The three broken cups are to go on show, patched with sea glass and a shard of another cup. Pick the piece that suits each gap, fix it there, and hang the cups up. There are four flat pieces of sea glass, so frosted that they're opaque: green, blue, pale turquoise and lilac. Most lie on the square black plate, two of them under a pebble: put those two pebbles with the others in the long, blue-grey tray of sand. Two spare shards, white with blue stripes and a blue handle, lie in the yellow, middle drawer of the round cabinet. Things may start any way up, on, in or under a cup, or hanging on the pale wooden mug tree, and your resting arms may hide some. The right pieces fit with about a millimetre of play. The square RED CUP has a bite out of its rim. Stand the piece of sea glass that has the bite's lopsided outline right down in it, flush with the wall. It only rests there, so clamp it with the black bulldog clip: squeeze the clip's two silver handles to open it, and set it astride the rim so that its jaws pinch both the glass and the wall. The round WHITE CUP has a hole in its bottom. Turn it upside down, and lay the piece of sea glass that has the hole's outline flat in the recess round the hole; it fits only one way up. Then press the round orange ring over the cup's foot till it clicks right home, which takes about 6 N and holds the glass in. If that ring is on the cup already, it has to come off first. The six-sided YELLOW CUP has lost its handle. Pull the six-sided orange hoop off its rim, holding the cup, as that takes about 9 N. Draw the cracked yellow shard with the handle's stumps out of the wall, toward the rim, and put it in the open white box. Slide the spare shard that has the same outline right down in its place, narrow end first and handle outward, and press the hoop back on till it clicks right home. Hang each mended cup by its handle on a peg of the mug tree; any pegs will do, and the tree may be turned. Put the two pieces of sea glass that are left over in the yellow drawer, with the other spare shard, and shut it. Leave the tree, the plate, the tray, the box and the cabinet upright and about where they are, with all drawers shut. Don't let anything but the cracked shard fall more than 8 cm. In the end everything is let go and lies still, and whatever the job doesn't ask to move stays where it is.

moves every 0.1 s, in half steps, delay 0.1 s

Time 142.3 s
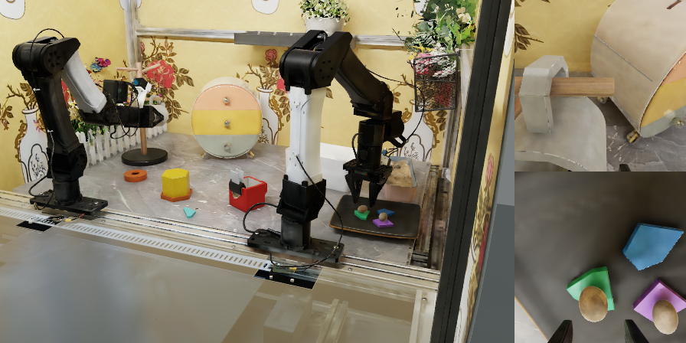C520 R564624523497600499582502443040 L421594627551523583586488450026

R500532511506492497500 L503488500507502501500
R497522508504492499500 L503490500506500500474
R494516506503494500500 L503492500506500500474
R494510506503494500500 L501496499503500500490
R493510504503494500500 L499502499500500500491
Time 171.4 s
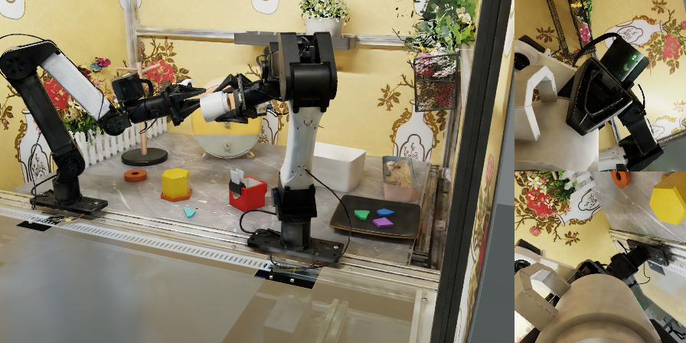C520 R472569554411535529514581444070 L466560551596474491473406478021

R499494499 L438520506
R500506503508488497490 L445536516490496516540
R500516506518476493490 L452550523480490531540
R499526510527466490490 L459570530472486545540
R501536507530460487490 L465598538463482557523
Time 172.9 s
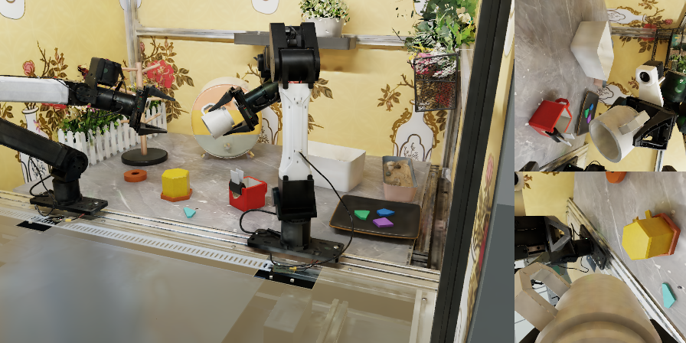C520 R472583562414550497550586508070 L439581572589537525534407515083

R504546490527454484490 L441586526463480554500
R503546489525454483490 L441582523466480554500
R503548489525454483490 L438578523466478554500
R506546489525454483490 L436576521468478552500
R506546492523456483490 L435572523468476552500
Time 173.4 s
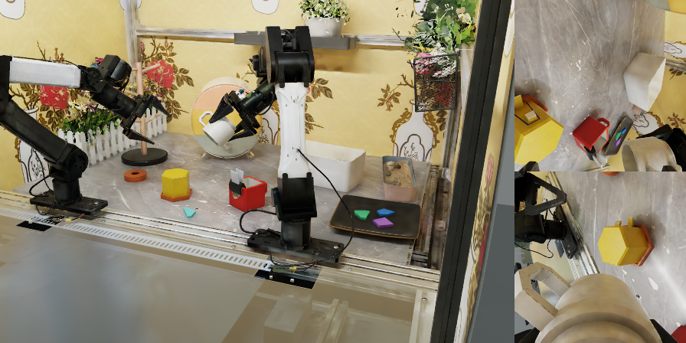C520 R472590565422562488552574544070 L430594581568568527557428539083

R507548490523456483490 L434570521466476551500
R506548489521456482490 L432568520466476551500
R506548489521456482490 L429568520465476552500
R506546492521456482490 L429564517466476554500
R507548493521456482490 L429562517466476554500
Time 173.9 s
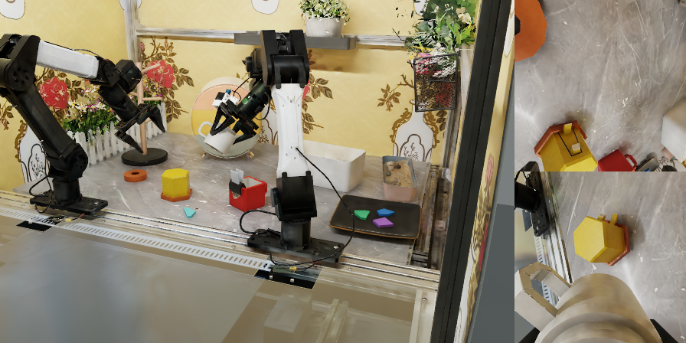C520 R473596567433572484546558568070 L423604588545587522566452558083

R510550493521456482490 L426562514466474554500
R510550493521456482490 L424562511465472552500
R510550496521456482490 L422562510465472552500
R507550499523456480490 L422562510463470554500
R507550501524456482490 L429574503468474547500
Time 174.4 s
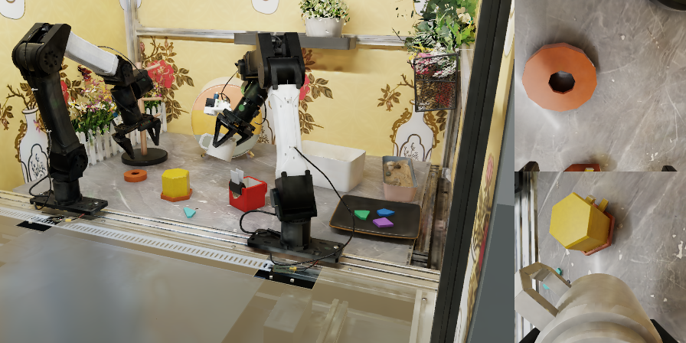C520 R474603569445582483531539587070 L414614596517598512567480572083

R507550501524458482490 L435584494470478541500
R508540497514468486490 L446564480477482531500
R511544497514468486490 L459540479484488521500
R510550496514466483490 L467520473487490516500
R510558496518462482490 L469516469484492513500
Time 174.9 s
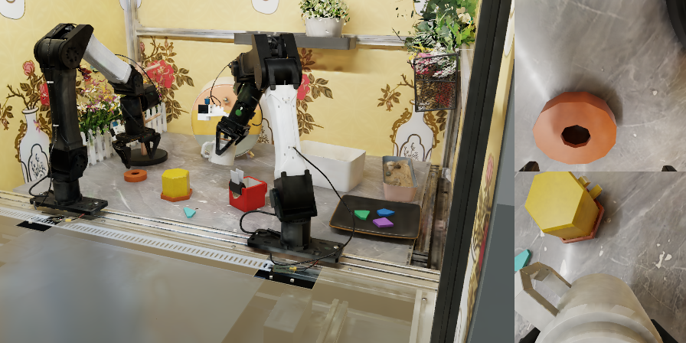C520 R474606573456589489514519597070 L410623600504600507563492577083

R510564493518458479490 L469516466484492513500
R510572493520458477490 L470516465483494511500
R511574497521458479490 L470516465483494511500
R511562494514470483490 L477512469486496508500
R511558492507480487490 L486508477490498507500
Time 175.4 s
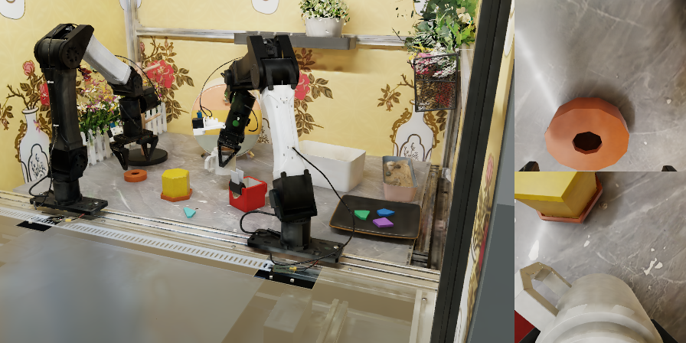C520 R474615574467594495491502600070 L407625597500600502561498579083

R511552492501488490490 L494502489494500503500
R508554486497490492490 L499500496
R507554482494492494490
R507554479492494494490
R507554476489496494490 L503498503
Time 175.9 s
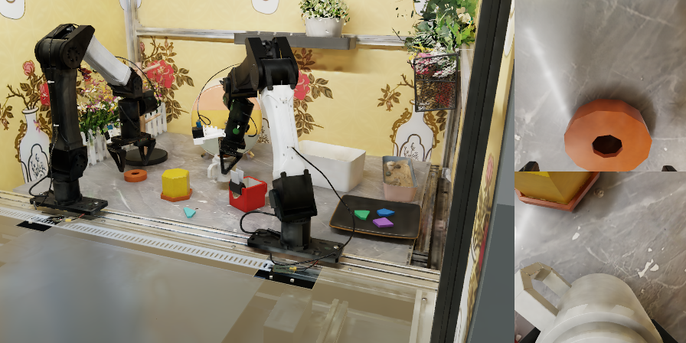C520 R475620576469595500486495599070 L406625595498600499561502579083

R507550476489498494490 L503498503
R507550473489498494490 L503498503
R508550472487498496490 L503498503
R508544472487498496490 L503498503
R507538473486498494490 L503498503
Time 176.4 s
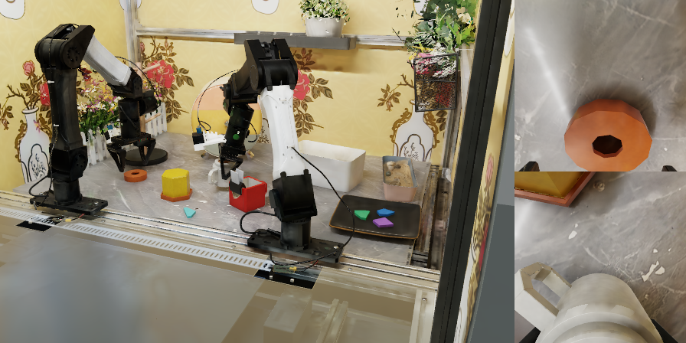C520 R475623577470595501485495599070 L406625595498600499561502579083

R506534472486498494490 L503498503
R507532470486498494490 L503498503
R508530472487498496490 L503498503
R507528473487498496490 L503498503
R507526473487498496490 L503498503
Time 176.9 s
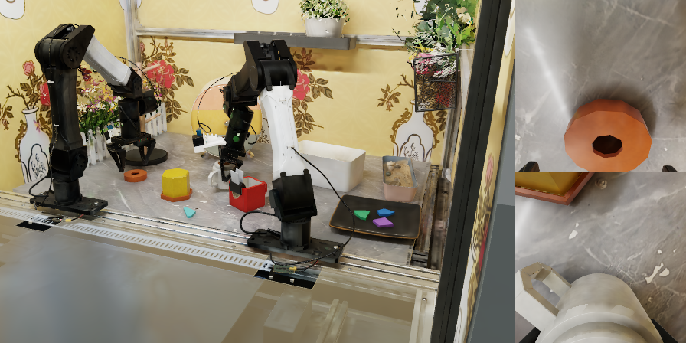C520 R475625576470595499485496599070 L406625595498600499561502579083

R504518479490500496490 L503498503
R504510484493500499490
R503502489 L503498503
R503504489 L503498503
R503504489 L503498503
R503502489
R503502489
R503502489
R503502489
R503502489
R503500494499500499524 L501514504501502499500
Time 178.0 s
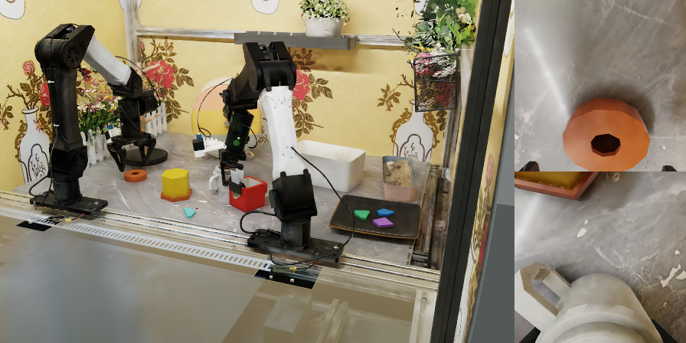C520 R475627575471596497485499599070 L406625595499600499561501579083

R503498500500500500524 L504528507503504497500
R504484504503500500516 L503534506
R501468518508500503500 L499536496
R504462521508502503500 L496530493
R506456523510502504500 L494526492
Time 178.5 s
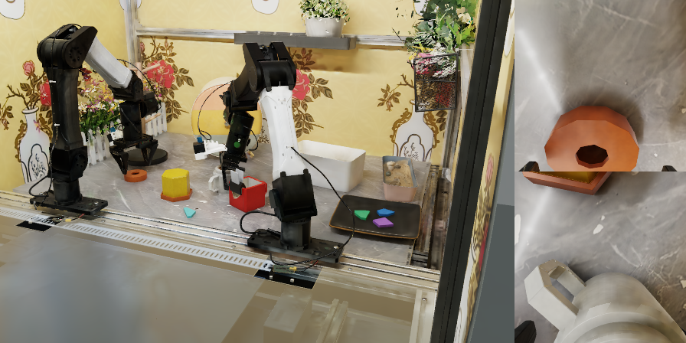C520 R476628571473596492484504599092 L407628598501600502563498578083

R503450525511502503500 L494524489
R503446528513502504500 L493524487
R503442531514502506500 L492524486
R504440533517502506500 L492524486
R501444533517502506500 L493522484
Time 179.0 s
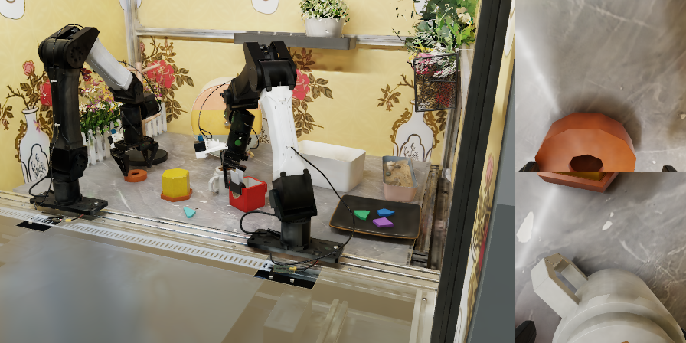C520 R477626570473596490485506599092 L408630598501600503563497578083

R499448533517500506500 L492520486494500503500
R497454534517500506500 L492520486494500503500
R497456534517500506500 L493520484494500503500
R497458534517502506500 L492520486494500503500
R497458534517502506500 L492520486494500503500
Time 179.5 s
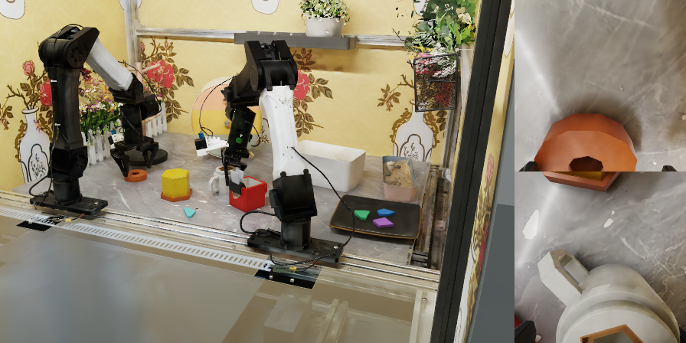C520 R478625571473596490484505599092 L408630598501600503563497578083

R497462531514502506500 L491518483494500503500
R497476523510500504500 L491518483494500503500
R497492511 L491520483494500503500
L491520483494500503500
R499504499 L491520483494500503500
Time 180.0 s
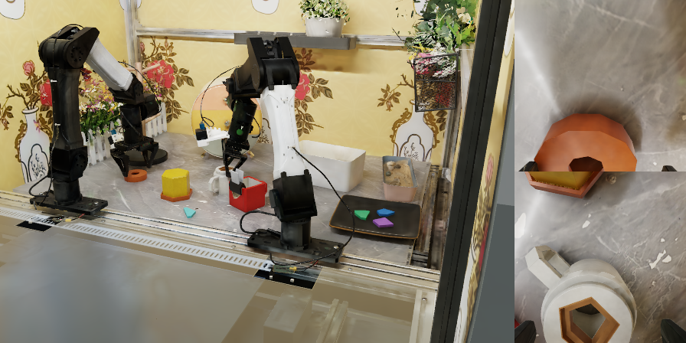C520 R477619575471596497485498599092 L408630598501600503563497578083

R499504499 L491520483494500503500
R499504499 L491518483494500503500
R499504499 L491518483494500503500
R499504499 L490520482493500504500
R499504499 L490520482493500504500
R500504500 L491520483494500503500
R500504500 L491520483494500503500
R500504500 L491518483494500503500
R500504500 L490518482494500503500
R500504500 L490520482494500503500
R500504500 L491520483494500503500
R501504499 L490520482493500504500
R501504499 L491518483494500503500
R501504499 L491518483494500503500
R500504497 L491518483494500503500
R500504497 L491518483494500503500
R500504497 L491520483494500503500
R500504497 L491520483494500503500
R500504497 L490520482494500503500
R500504497 L491518483494500503500
L490518482493500504500
L490520482494500503500
L491518483494500503500
L491518483494500503500
L491518483494500503500
L491518483494500503500
L491518483494500503500
R520480494500512500500 L491526483494500503500
R538456487500524500500 L491532483494500503500
R544446487500526500500 L491534483493500504500
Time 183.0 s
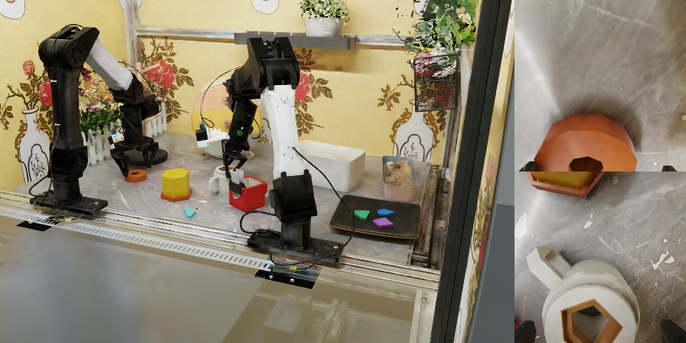C520 R479621573471596496487501599092 L408630598501600503563497578083

R552434484504536501460 L491534483493500504500
R555438479506544500460 L490534482494500503500
R564452467501552499477 L490534482494500503500
R565456474503556500500 L491534483494500503500
R565460480504558499500 L491534483493500504473
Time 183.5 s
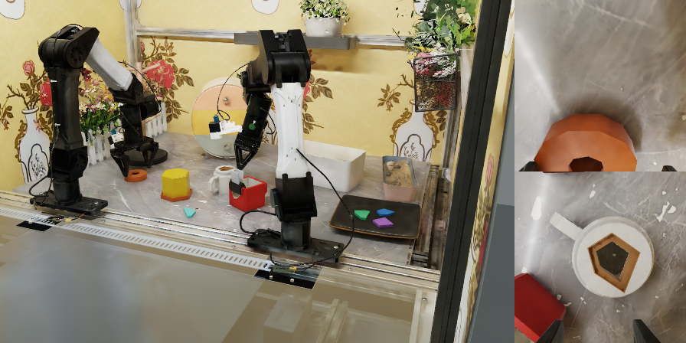C520 R490613567470595502513502599051 L408630598501600503563497578083

R566462482506560497500 L491534483493500504473
R565462483507560496500 L496532490496500501485
R568464483507560496500 L500530497
R569464484507560496500 L500510497
R571468483506560497500 L500490497
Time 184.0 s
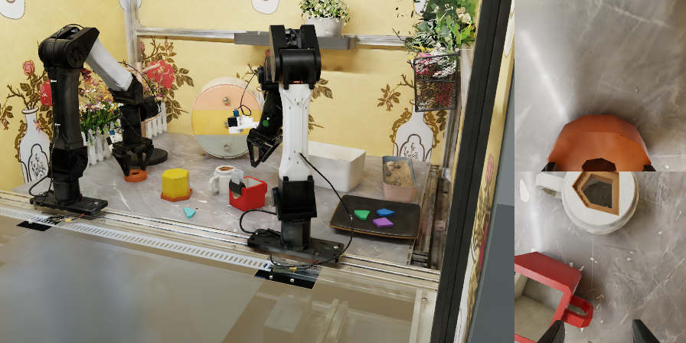C520 R503609560473596511550504587051 L406630597499600501563500578057

R569470482506560497500 L500472497
R571472480506560497500 L501452499
R569474479507558496500 L500436497
R569476479506558494500 L497426494
R569478479506558494500 L494446489
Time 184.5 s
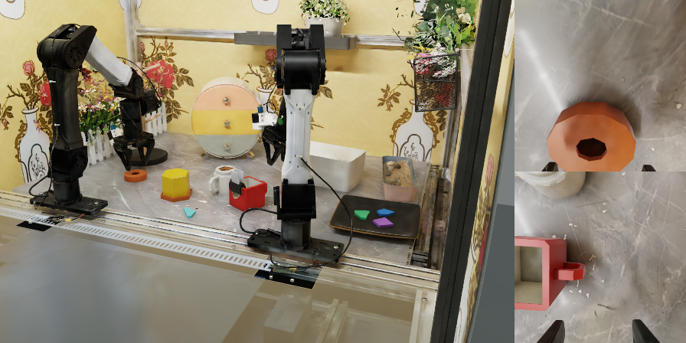C520 R514607555478596518574504567051 L408623598500600502563498578057

R572480479504560496500 L492468486
R572482476504560496500 L491486483
R572484476503558494500 L493490487
R572486473503558494500 L494490492
R571488472503558494500 L496490493
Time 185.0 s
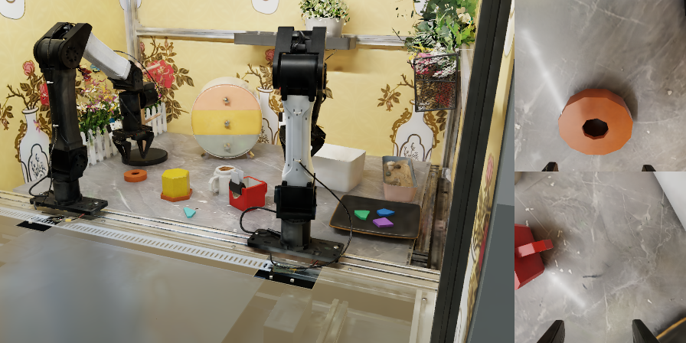C520 R527606550486596524593504536051 L407620597500600500563500578057

R571492469503558494500 L497490497
R572492470504558493500 L499490499
R574494472504558493500 L499494501
R575494473504558493500
R574496474504558493500
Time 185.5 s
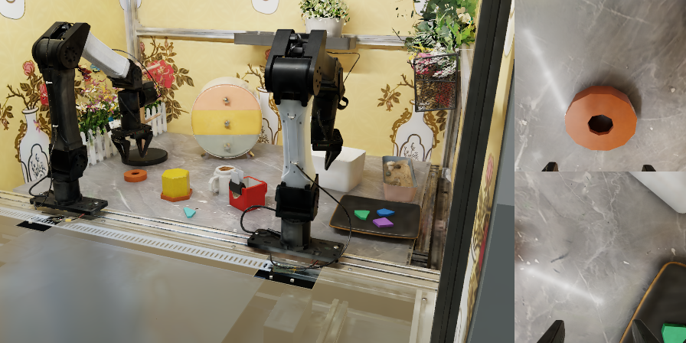C520 R539608543495597524600505501051 L406619596499600500563500578057

R575496476504558490500
R575498476504558490500
R575498476504558490500
R578500476506558489500
R578502476504558490500
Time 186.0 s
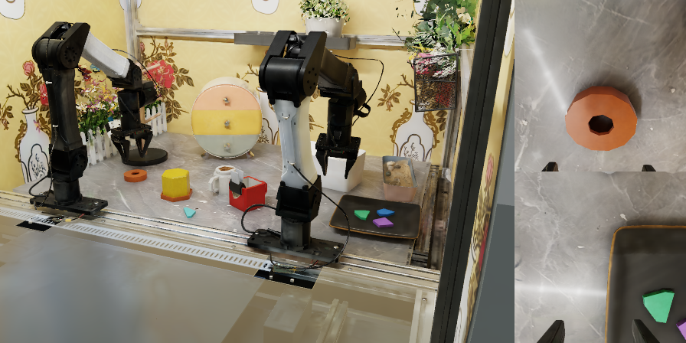C520 R551610537503597523594505466051 L406619596499600500563500578057

R578506476504558490500
R579508474503558489500
R578512473501558490500
R579514472501558490500
R579514474501556490500
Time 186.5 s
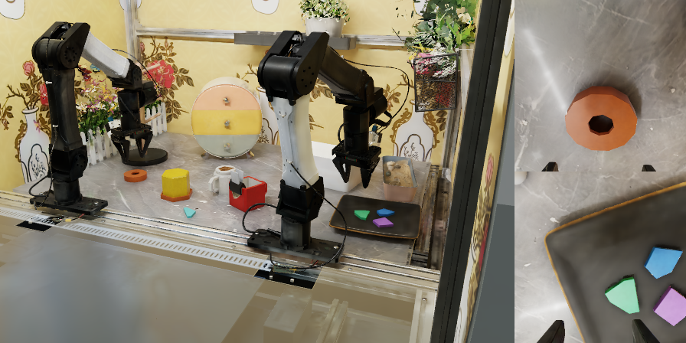C520 R563614531510598519577504436051 L406619596499600500563500578057

R574514477500550489500
R562510483500542489500
R552510490500530489500
R542512494500524489500
R538512496500518489500
